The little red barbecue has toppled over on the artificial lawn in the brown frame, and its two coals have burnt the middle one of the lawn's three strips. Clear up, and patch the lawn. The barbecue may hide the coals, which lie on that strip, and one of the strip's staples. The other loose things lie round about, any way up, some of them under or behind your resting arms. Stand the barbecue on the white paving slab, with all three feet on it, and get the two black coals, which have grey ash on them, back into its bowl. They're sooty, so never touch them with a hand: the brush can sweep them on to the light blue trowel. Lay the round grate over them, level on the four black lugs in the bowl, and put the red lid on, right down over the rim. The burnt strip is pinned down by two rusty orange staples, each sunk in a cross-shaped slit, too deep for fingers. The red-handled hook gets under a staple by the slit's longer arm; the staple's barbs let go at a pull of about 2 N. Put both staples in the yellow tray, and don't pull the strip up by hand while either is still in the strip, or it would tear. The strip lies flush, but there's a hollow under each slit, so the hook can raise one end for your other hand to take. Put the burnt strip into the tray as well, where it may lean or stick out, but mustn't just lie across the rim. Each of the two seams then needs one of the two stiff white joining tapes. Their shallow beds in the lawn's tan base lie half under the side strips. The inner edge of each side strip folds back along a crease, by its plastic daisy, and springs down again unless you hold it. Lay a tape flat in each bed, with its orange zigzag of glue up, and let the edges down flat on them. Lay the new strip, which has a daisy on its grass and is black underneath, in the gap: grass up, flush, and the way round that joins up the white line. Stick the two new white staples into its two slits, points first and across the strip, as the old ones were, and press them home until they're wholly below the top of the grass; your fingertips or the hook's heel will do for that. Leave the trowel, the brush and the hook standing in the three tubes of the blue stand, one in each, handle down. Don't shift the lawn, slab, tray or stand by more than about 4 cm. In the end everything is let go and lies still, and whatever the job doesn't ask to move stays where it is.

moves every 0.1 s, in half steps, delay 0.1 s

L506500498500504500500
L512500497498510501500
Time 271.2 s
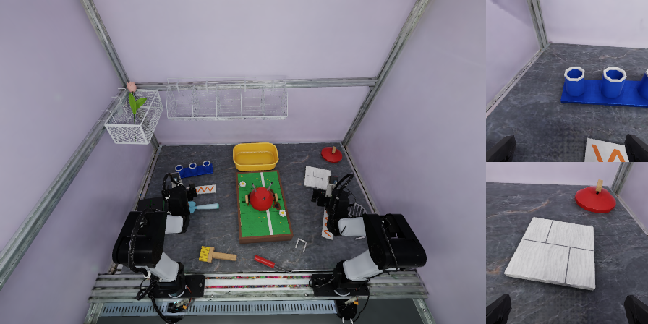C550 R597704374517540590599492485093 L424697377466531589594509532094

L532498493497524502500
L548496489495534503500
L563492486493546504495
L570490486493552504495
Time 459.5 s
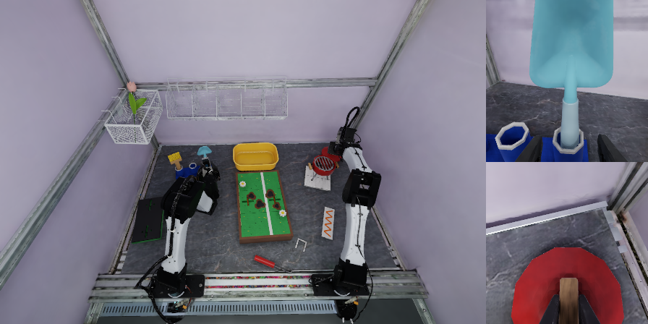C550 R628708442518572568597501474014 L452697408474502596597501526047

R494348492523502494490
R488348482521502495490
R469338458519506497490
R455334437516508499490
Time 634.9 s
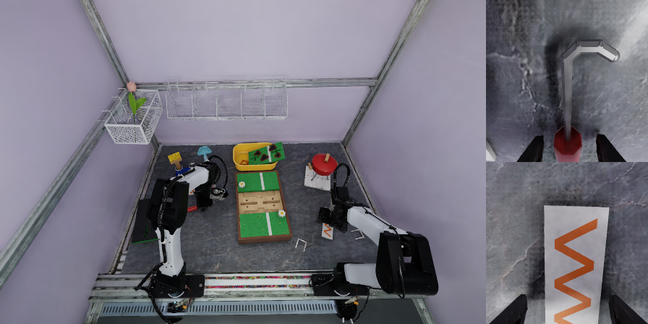C550 R595720339508597525594501467067 L449719358475597493532501405045

R504504495
R504502495
R504502495
R504504495
R504504495
R504504495
R504504495
R504502495
R504504495499502498493 L500500500500502500493
R502504496499502498493 L500500500500502500493
R499502496498502501486 L500500500500500500486
R498502497498500501486 L499500498498500501486
R497502495498500501486 L500500500500500500486
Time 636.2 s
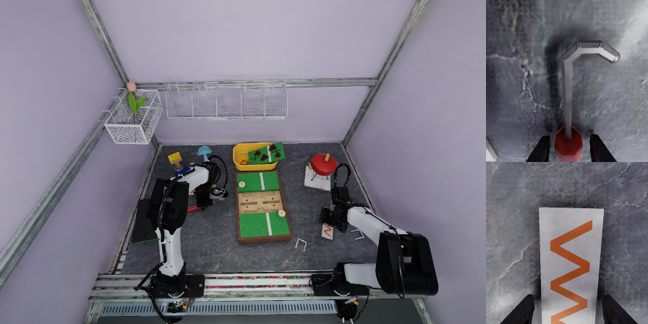C550 R595720339509596525594500466052 L449719358475597493531501405031

R497502495498500501486 L500500500500500500486
R497502495498500501486 L500498500500500500486
R497502495498500501493 L500498500500500500488
R497502495498500501493 L502498499500500500493
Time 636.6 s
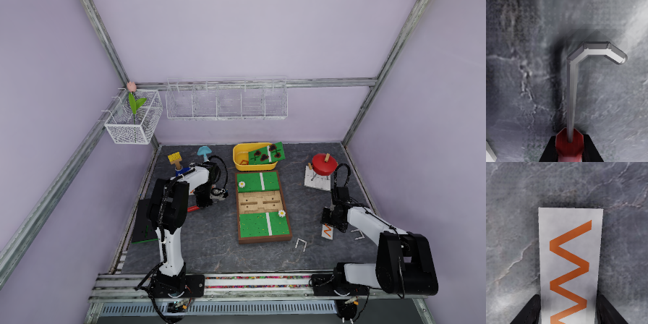C550 R595720339509596525594500466045 L449720358475597493531501405020

R497502495498500501493 L500498500500500500493
R497502495 L500498500500500500493
R499502496
R499502496
R499502496
R497502495
R498502497
R499502496
R499502496
R499502496
R497502495
R498502497
R498502497
R499502496
R497492485494500502490 L498484489496500501490
R496480476489498502490 L495470479491500501490
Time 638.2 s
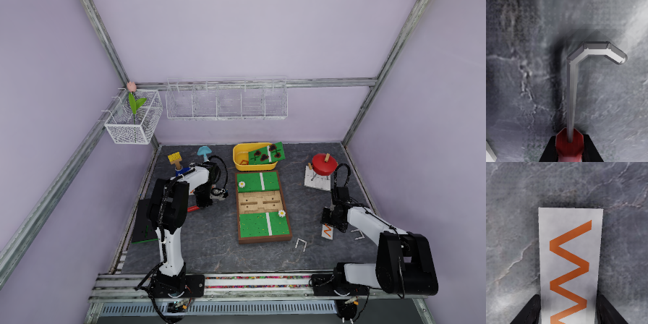C550 R595720339509596525594500466045 L449719358475597493531501405020

R488458482489486502490 L505452494497498495490
R481438493494476502490 L517436515508494487490
R467432512498462501490 L521426541524488479490
R453434527506450501490 L519420553534482472490
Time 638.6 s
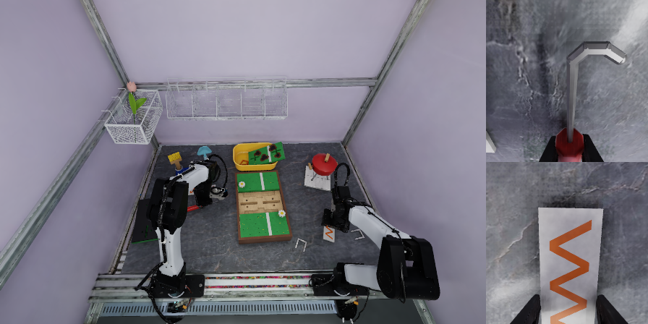C550 R594716336508598520596499471045 L449716358476597491532499405020

R443444529506444501490 L510416561541476468490
R440448529504442502490 L507418570545474467490
R439446532506440501490 L506420576550472466490
R439448534507440503490 L508422579551472465490
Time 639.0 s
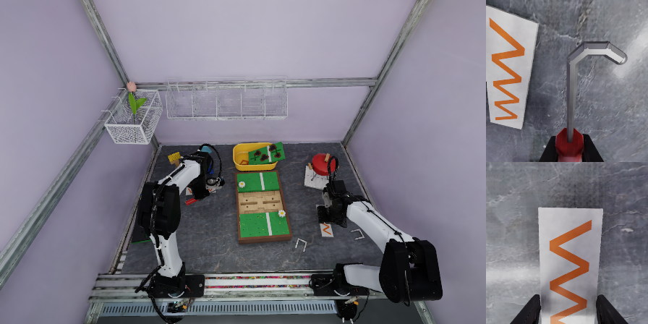C550 R586710339502598522600499497045 L448707364488599503542508410020

R439454532504440502490 L507418582553472464490
R438456530502440503490 L506416583553472464490
R438456530502440503490 L504416584555472463490
R435456529504440502490 L504414584556472465490
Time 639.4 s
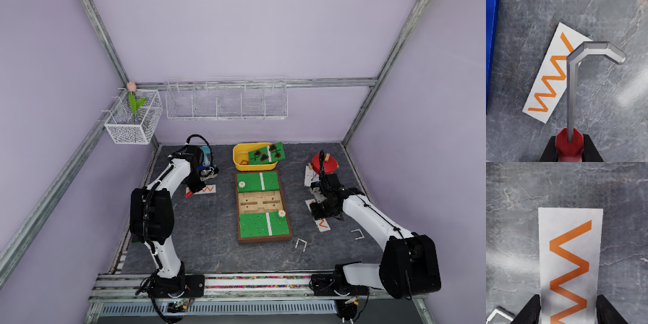C550 R578705342495597522597500525045 L446699373499598520556517419020

R435458529504438502490 L501412584557472463490
R436458527502438503490 L502414581557474463490
R436460527503438505490 L498414579557474463490
R435460525503440505490 L497412582557474463490
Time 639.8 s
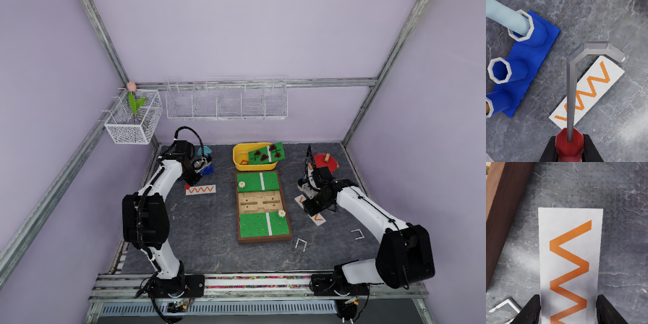C550 R569700346489597519586500552045 L444692382507592539569524432020

R434460523503438505490 L496406580560474464490
R434462520502438503490 L495402581563474465490
R434462520501438504490 L493398579563474465490
R436464519501438504490 L492394580566474465490
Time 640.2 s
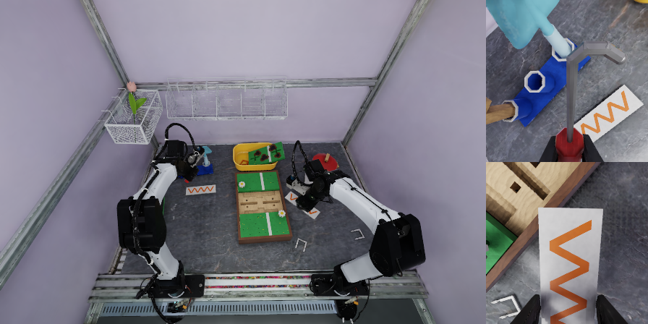C550 R561697350483597515567500574045 L441687389511581557582525448020

R435466518499438506490 L491390579566476465490
R438468515499438506490 L489390573566476465490
R437468514499438506490 L488386571569476466490
R436470512499440506490 L486384568569476466490
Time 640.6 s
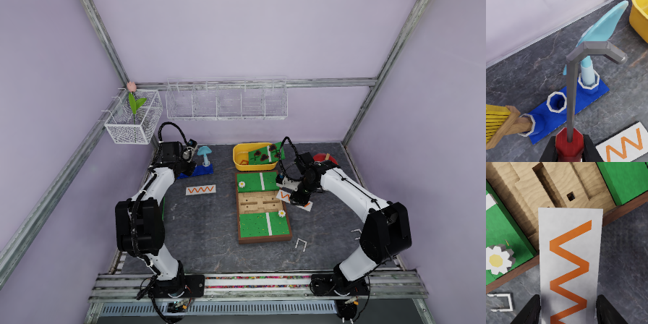C550 R552693354479597509544501590045 L438682398512568573591522465020

R437470514499442506490 L485384563570476467490
R437472514499444506490 L484384562570476467490
R441474513499450506490 L485396556566476470490
R444476514499454506490 L482406551560476471490
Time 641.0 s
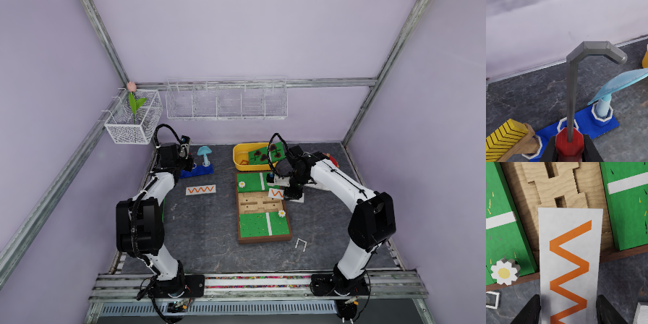C550 R544691358477597504518500598045 L435677404510550586597514481020

R450480512499462506490 L482424548555478475490
R455482511499466506490 L484442545548482477490
R461484507499474506490 L488456539543484481490
R466484506499478506490 L492458534540488485490
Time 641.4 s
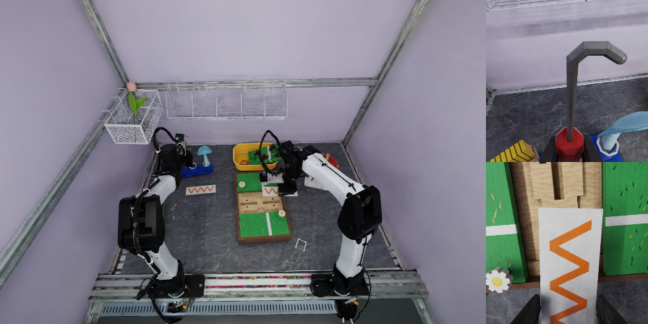C550 R538689361476597501501499600045 L433674410505535594600505492020

R471486503497484507490 L499466530538492489490
R475486502497488507490 L504476527533496492490
R480488499497492507490 L505492518527498494490
R482490495497494507490 L505500514522498497490
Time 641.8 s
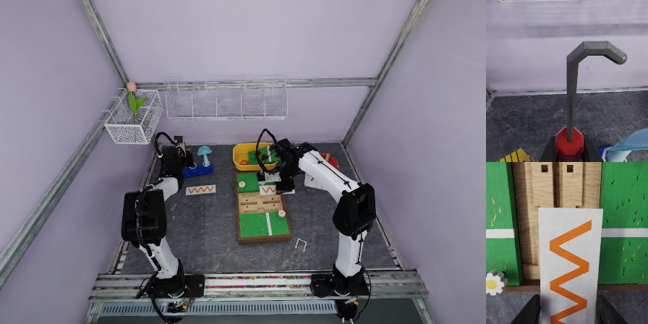C550 R535689363476597500495498600045 L432677413502529596600501497020

R482490495497496507490 L507488510521500498490
R483490497499496506490 L507484510521500498490
R483490497499496506490 L508480509519500499490
R485490496499496506490 L508482509518500498490
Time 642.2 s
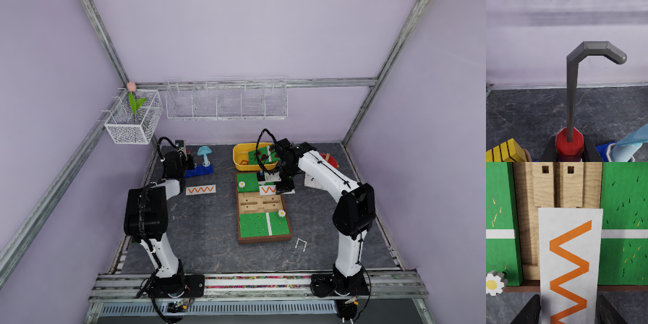C550 R535689363475597500495499600045 L431683413502529596600500498020

R485490496499496506490 L510486508515500497490
R486490497499496506490 L510484508515502497490
R486490497499496506490 L510476508516502499490
R486490497499496506490 L510476508516502499490
